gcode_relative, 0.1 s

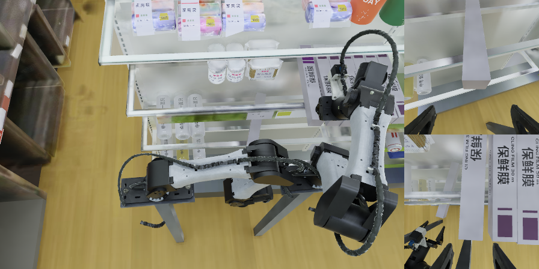R 172 -274 371, 49 0 -87, -3 -100 -2, 47. L 130 -77 51, 79 -29 -53, -32 -95 4, 88. Camera -256 122 1132, 44 -4 -90, -8 -100 0

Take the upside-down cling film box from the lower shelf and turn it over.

T1 G91 G1 X0.0 Y0.0 Z0.0 A0.0 B0.0 C0.0 S47.6
T2 G91 G1 X1.1 Y-3.4 Z-2.0 A-0.2 B-0.3 C-0.2 S87.0
